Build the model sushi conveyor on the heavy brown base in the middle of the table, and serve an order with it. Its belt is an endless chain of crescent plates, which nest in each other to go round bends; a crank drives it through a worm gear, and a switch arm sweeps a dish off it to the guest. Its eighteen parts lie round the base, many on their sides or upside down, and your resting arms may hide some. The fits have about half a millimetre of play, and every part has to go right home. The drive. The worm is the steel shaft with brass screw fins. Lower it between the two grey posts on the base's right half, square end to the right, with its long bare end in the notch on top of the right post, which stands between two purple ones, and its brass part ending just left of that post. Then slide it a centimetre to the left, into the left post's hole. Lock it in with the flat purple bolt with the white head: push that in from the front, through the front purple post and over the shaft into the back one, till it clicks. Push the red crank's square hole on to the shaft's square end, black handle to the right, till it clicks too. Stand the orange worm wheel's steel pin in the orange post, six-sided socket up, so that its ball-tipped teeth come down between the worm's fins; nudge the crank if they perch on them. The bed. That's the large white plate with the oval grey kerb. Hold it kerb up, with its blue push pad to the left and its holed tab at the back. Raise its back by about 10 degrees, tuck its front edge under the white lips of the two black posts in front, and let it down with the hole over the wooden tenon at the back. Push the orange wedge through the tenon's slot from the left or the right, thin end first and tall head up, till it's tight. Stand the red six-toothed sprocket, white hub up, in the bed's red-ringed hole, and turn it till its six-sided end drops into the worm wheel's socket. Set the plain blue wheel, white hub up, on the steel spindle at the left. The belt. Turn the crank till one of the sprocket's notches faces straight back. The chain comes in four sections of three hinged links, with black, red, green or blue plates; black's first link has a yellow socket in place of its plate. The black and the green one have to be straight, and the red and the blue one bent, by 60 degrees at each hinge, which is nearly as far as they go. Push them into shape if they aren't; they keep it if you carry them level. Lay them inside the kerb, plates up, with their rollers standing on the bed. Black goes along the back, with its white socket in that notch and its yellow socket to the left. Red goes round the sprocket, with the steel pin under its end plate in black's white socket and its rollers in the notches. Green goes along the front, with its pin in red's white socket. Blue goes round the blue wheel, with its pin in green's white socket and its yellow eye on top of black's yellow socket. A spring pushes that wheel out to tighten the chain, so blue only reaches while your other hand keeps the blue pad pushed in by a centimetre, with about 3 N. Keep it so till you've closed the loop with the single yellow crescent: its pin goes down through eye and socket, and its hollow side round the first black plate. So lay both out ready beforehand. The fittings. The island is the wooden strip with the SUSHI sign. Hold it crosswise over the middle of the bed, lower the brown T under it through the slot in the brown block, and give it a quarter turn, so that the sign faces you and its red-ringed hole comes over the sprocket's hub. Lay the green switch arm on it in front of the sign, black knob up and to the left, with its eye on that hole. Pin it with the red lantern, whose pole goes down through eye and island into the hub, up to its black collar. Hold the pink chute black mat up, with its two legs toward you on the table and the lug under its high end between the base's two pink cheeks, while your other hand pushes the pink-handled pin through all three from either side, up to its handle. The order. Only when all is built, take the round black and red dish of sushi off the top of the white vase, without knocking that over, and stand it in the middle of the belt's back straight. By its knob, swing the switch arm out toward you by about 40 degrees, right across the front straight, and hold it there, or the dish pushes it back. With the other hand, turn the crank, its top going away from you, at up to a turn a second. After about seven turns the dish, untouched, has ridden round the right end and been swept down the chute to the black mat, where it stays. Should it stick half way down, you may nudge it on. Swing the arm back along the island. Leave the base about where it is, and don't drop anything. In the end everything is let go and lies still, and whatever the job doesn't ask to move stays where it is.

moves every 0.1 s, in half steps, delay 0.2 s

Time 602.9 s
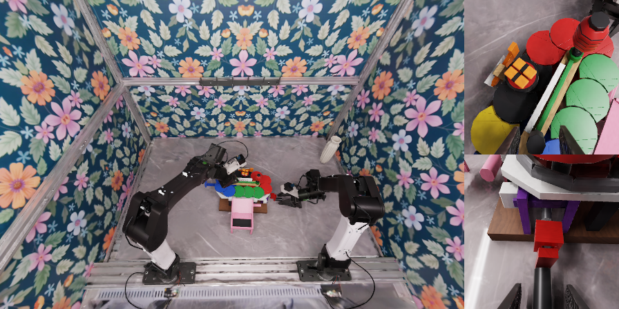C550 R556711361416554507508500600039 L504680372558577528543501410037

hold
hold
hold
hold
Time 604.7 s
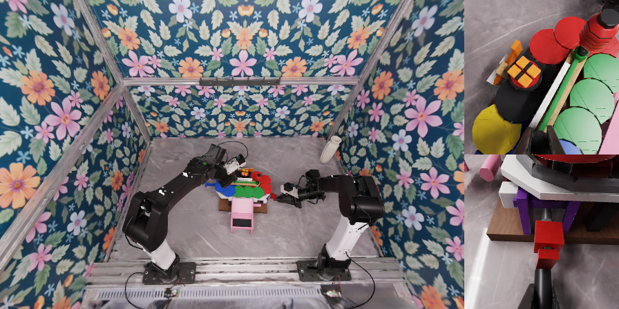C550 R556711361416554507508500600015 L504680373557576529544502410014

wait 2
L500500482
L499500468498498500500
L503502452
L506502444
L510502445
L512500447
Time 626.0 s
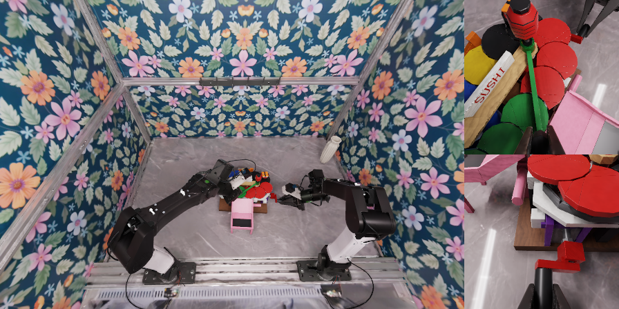C550 R556702355417556506509503600015 L509680355557577529545501411014

R492472533507498511500
R494482534507498509500
R493490525507498511500
R493492525509498511500
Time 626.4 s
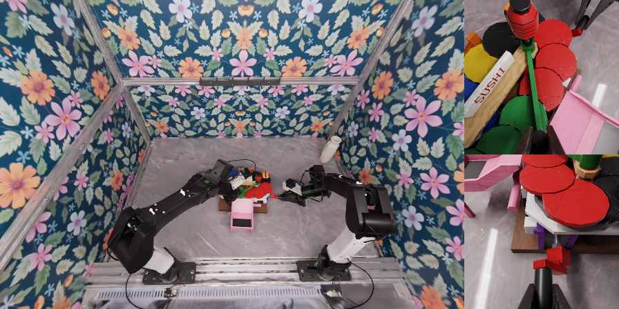C550 R556699357418557505509504600015 L509680355557577529545501411014

R493492523509498509500
R493490523509498509500
R493490523509500509500
R493492523509500509500
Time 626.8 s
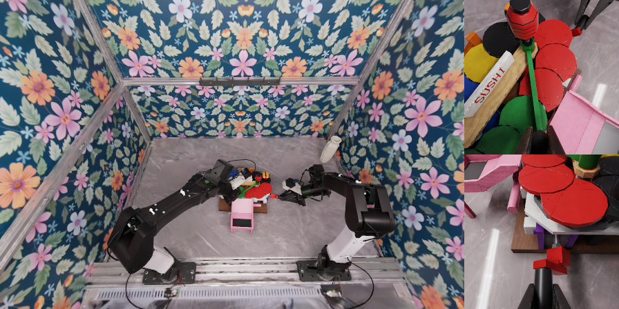C550 R556699357418557504508505600015 L509680355557577529545501411014

R493492523511500509500
R493492523511498509500
R493492523511500509500
R493492523509500509500
R493492523509500509500
R493492523511500509500
R493492523511498509500
R495490532511500509500
R498488540509500509500
R497490548509500509500
R498494554511500507500
R497496546513500507500
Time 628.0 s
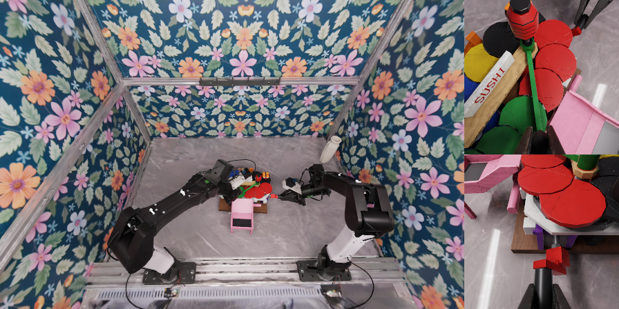C550 R556699358418557503508506600015 L509680355557577529545501411014

R498498536511500507500
R497500528509500507500
R497500528509500507500
R497500526509500507500
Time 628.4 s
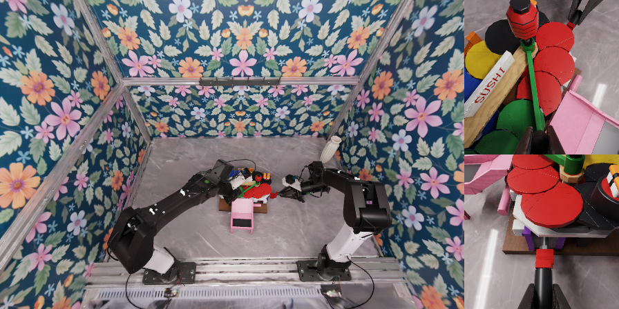C550 R556698361417556504508504600015 L509680355557577529545501411014

R497500526509500507500
R497500526509500507500
R497500526509500507500
R497500526509500507500
R496500522507500507500
R496500514505500507500
R497498512504500504500
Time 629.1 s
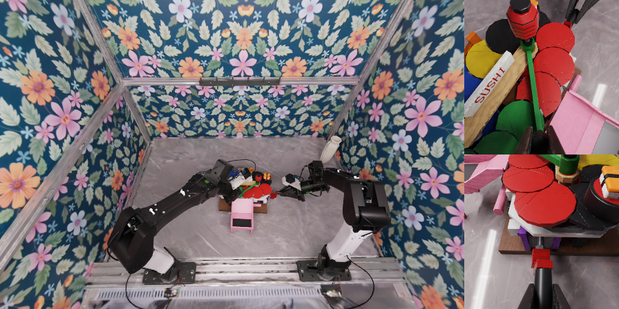C550 R556698363417556505508503600015 L509680355557577529545501411014

R497498510504500504500
R495498510504500504500
R495498510504500504500
R495498510504502504500
R495498510504502504500
R495498510504500504500
R495498508
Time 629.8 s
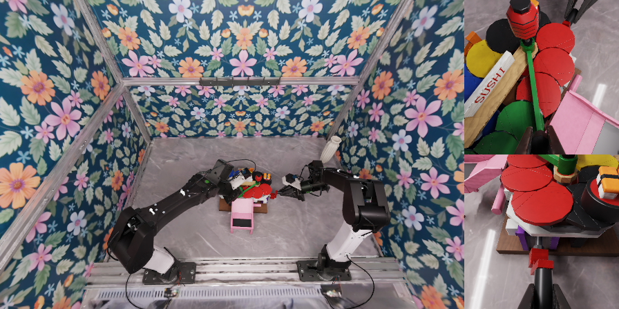C550 R556698363417555505507502600015 L509680355557577529545501411014

R495498506
R495498506
R495498506
R495498506
R495498506
R495498506
R496496504
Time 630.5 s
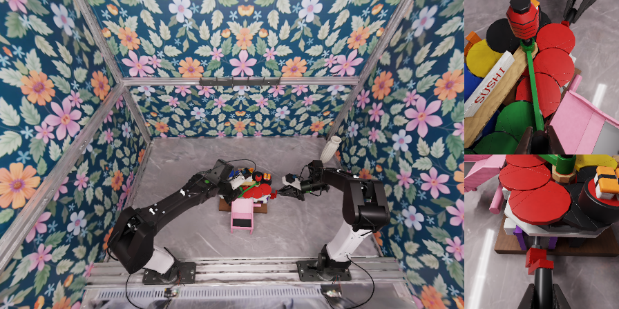C550 R556699364417555506507501600015 L509680355557577529545501411014

R496496502
R496496502
R496496502
R493492513499500508500
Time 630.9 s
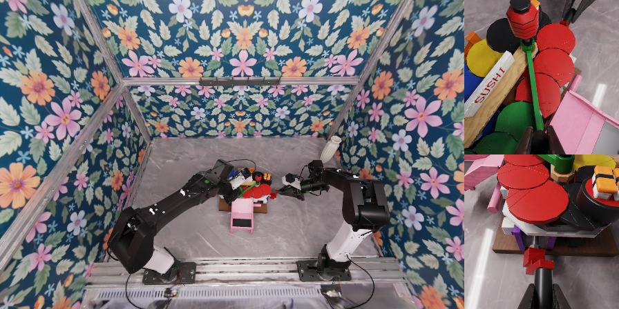C550 R556699364417555506507500600015 L509680355557577529545501411014

R487486525499500510500
R489502531499500510500
R489514529501500510500
R488528519503500510500
R487540509503500510500
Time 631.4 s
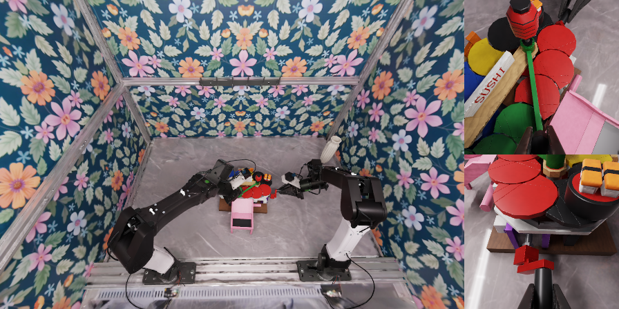C550 R557701367417555505507502600015 L509680355557577529545501411014

R487546489503500508500
R485550472503500508500
R485538454501498508500
R485528438497498508500
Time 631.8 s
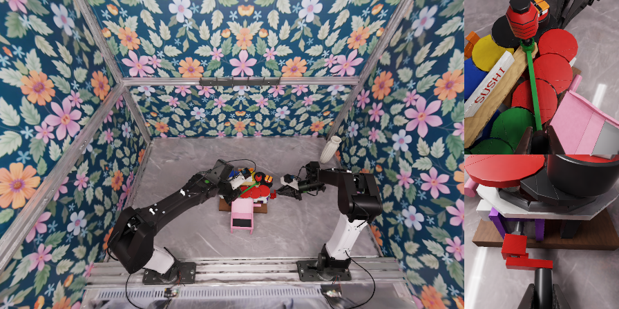C550 R556708368416554507508499600015 L509680356557577529545501411014

R483504430493498505500
R484482426496498504500
R486454440
R487436452
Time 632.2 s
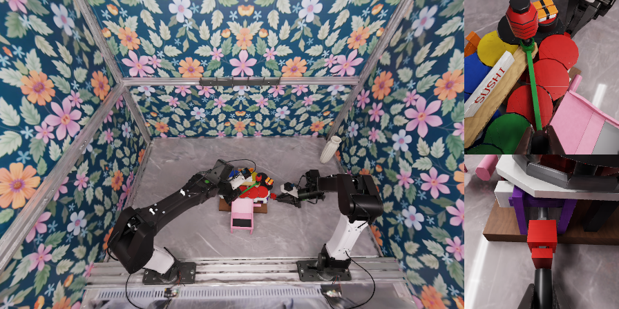C550 R556712360415552507508500600015 L509680356557577529545501411014

R489426473
R487422489499498506500
R489428505499498506500
R488432517501498506500
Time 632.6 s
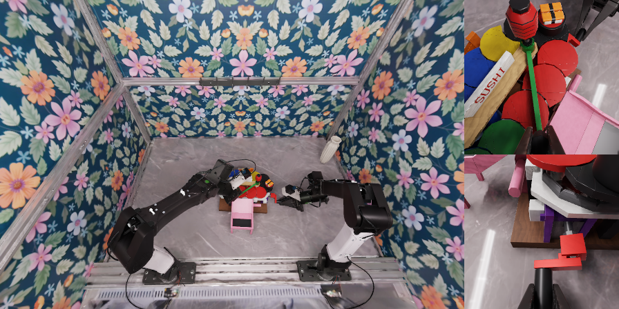C550 R556705355416554506508501600015 L509680356557577529545501411014

R489442525503498506500
R490446533507496507500
R490458539507496507500
R490470539503496508500
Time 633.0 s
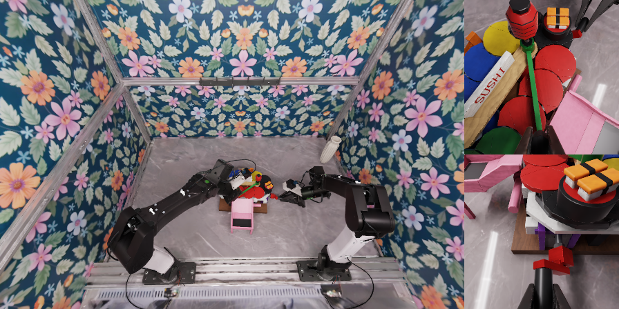C550 R556698359417555506509502600015 L509680356557577530545501411014

R490486535499498510500
R490492537501498508500
R490504537503498508500
R490512533505498509500
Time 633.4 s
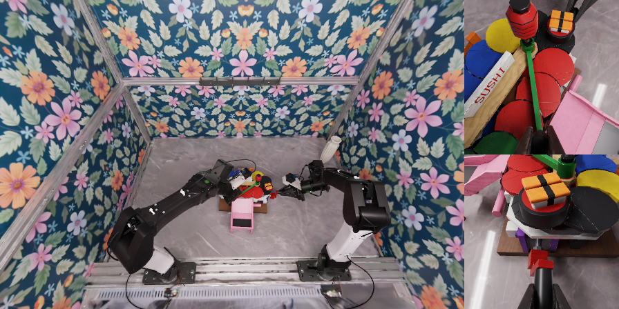C550 R556698365417555505508503600015 L509680356557577530545501411014

R489526525505498509500
R488538517505498509500
R488546499505498509500
R486552482503500508500
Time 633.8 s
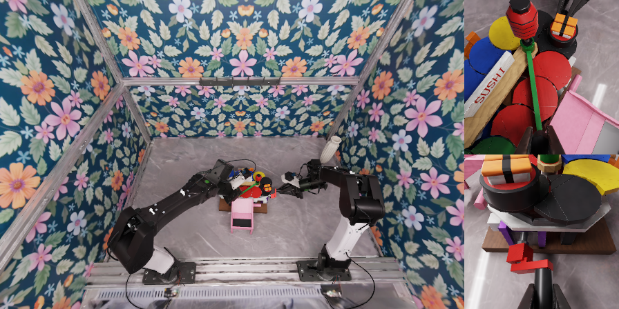C550 R557703368416554505508503600015 L509680356557577530545501411014

R486546462503500506500
R484538446
R483518432
R484494428
